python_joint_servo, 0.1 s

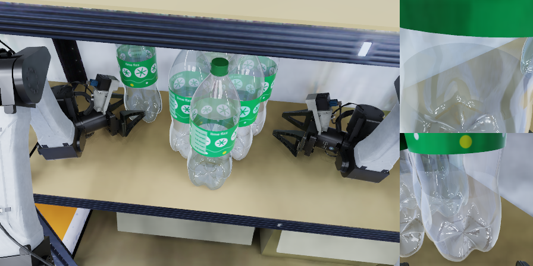R joints -6 135 55 68 -71 -9, 447 -154 55, 41 91 -6, 91 -41 -3, 78. L joints 14 134 52 70 59 8, 477 243 45, 70 -71 -11, -71 -71 3, 86. Camera -93 26 549, 70 4 -72, 9 -100 3
right.servo_j([-0.098, 2.357, 0.958, 1.195, -1.243, -0.164])
right.gripper.move(0.078)
left.servo_j([0.248, 2.345, 0.916, 1.220, 1.034, 0.145])
left.gripper.move(0.086)

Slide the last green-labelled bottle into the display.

right.servo_j([-0.095, 2.341, 0.956, 1.171, -1.252, -0.178])
left.servo_j([0.160, 2.350, 0.958, 1.139, 1.231, 0.221])
